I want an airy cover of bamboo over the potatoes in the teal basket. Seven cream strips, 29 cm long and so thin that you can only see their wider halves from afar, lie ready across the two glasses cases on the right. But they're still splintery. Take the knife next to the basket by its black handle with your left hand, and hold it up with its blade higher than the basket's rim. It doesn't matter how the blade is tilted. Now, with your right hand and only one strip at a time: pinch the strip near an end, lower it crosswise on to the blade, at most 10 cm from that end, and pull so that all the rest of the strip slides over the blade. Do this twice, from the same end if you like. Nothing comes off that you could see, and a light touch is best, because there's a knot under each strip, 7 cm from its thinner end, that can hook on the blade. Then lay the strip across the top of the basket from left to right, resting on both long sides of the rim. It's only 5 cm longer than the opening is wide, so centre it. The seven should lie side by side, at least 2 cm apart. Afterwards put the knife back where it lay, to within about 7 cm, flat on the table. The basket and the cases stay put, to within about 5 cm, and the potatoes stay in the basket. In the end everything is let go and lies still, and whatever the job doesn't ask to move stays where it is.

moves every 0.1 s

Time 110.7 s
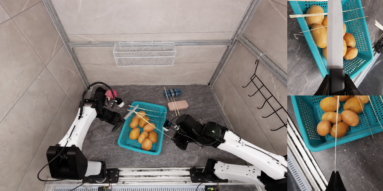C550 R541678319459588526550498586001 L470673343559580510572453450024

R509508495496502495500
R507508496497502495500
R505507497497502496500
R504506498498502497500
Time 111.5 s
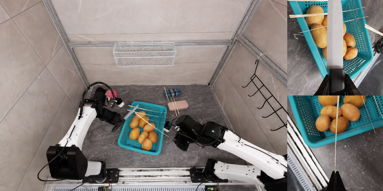C550 R543680318463590524551498586001 L470673343559580510572453450024

R500502500
R500502500
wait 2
R489496508
R478491516
R468484524
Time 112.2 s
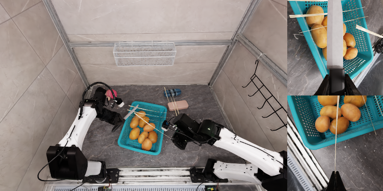C550 R540680320466591522551498586001 L470673343559580510572453450024

R472482521501500502500
R471483522502500502500
R469483524502500502500
R464485529
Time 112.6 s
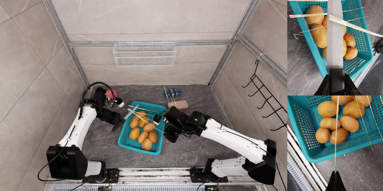C550 R530677327467592522551498586001 L470673343559580510572453450024

R472489522
R472490522
R470489524502500503500
R463489530502500503500
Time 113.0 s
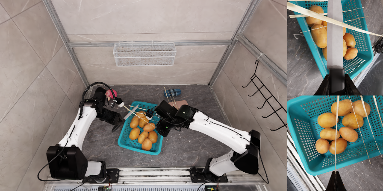C550 R521676334467592521552499586001 L470673343559580510572453450024

R471493524
R471494523
R470494525502500503500
R463493530503500503500
